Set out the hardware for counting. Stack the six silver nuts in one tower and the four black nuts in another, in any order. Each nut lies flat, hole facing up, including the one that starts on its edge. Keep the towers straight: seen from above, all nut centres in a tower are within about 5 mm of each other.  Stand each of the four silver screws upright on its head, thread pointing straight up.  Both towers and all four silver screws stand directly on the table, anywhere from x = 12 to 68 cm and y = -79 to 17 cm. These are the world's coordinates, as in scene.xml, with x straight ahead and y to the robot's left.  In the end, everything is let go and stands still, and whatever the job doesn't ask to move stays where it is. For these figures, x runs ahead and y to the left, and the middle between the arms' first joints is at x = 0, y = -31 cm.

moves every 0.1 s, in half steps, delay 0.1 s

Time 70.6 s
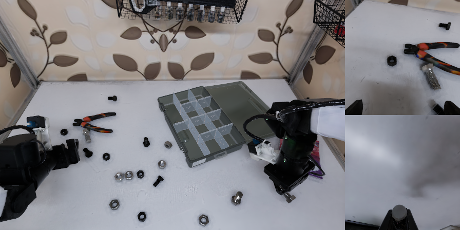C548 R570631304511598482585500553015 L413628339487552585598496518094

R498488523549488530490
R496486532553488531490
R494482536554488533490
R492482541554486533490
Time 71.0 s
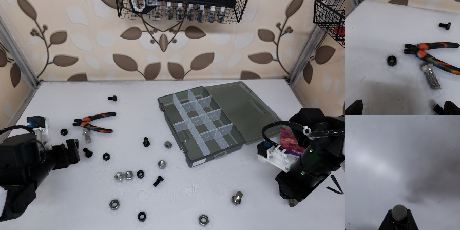C548 R571631302497600500583502555015 L413628339487552585598496518094

R492480541557486533490
R491478542557484533490
R492474543558484535490
R490470547560484533490
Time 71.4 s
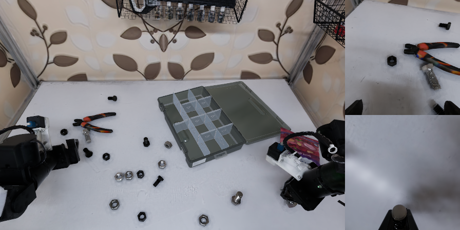C548 R571632302481596519581505558015 L413628339487552585598496518094

R489468546561484535490
R489464546561484535490
R491462545564482535490
R491458545564482535490
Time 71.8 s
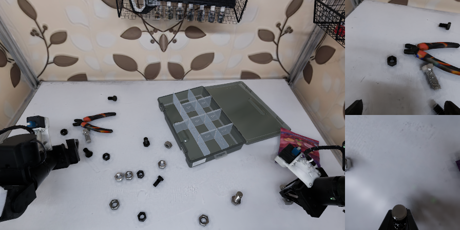C548 R571632304464586536579507561015 L413628339487552585598496518094

R491458542564482535490
R491458539562482536490
R491458536564484538490
R492456533564484538490
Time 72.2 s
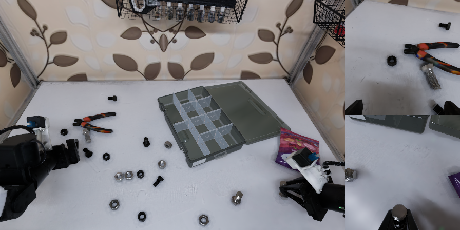C548 R570631307449569551575508565015 L413628339487552585598496518094

R493456532562486536490
R496458529561486535490
R498466528555490527490
R499472524547492521490
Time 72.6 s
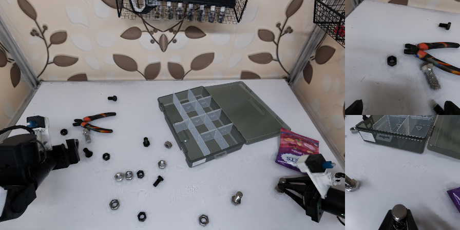C548 R570630309435547559570509570015 L413628339487552585598496518094

R504474526543496513490
R505480522533498511490
R508484519528500508490
R507486518524502506490
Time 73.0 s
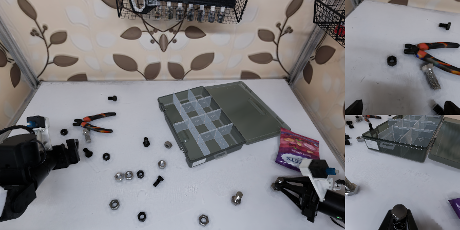C548 R569632310430536561567505574015 L413628339487552585598496518094

R507484515521504506490
R506480513518504506490
R506478510514504507490
R506476510512504508490
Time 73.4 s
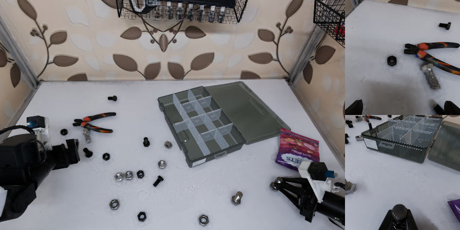C548 R569633311430534563567501574015 L413628339487552585598496518094

R505476509511502509490
R505476509511504509490
R505476509511504509490
R506476510511504509490
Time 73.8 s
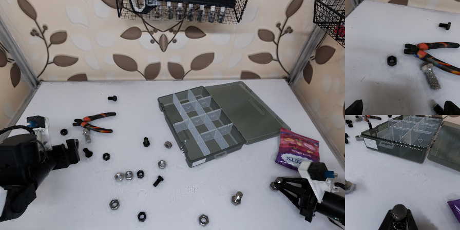C548 R569633311430534563567501574015 L413628339487552585598496518094

R506476510512504508490
R506476510512504508490
R506476510511504509490
R505476509511504509490
R505476509511504509490
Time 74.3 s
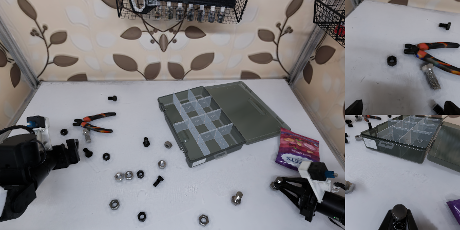C548 R569633311430534563567500574015 L413628339487552585598496518094

R505476509511504509490
R505476509511504509490
R505476509511504509490
R505476509511504509490
R504478507508502509490
R502484506505502506490
R501488504
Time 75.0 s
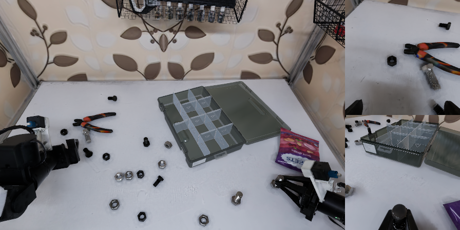C548 R569631312430530565568500573015 L413628339487552585598496518094

R503492503
R503492503
R503494503
R503494503
R503494503
R503494503
R503500503
R503506503
R503512503
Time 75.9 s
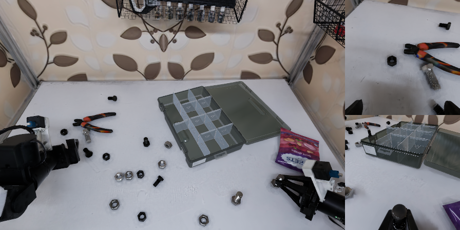C548 R570631312430529565568500573015 L413628339487552585598496518094

R501512502
R500514500
R500514500
R500512500
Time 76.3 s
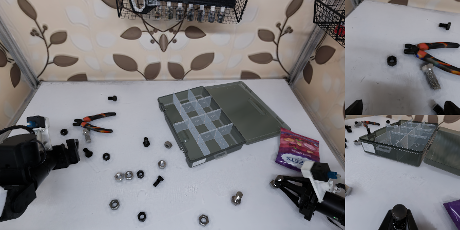C548 R570633312430529565568500573015 L413628339487552585598496518094

R500506500
hold
hold
hold
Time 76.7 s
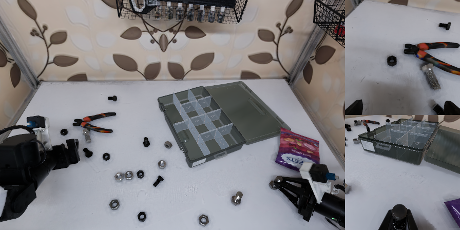C548 R570634313430529565568500573015 L413628339487552585598496518094

R500500500501500502536 L506486495
R500500500501500502536 L509470489497500500500
R500484500501500502525 L528464468489500499500
R500470500 L544462453483500499500
